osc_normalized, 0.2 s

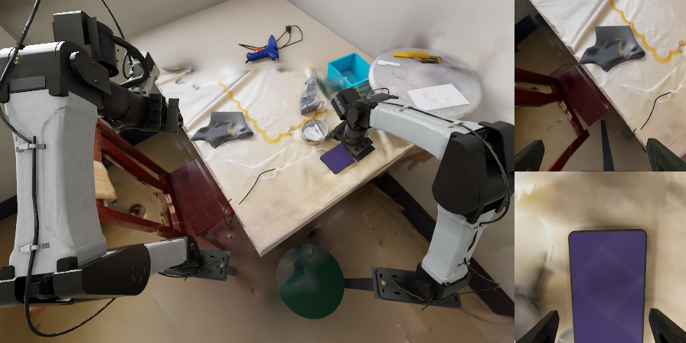R 412 -159 45, 23 -20 -95, -77 -64 -6, 86. L 272 355 307, 47 1 -88, 2 -100 0, 92. Camera -25 83 675, 45 9 -89, 10 -99 -5

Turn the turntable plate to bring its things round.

[0.084, -0.037, 0.224, -0.016, -0.128, 0.128, -0.57, 0.000, 0.000, 0.000, 0.000, 0.000, 0.000, -1.00]
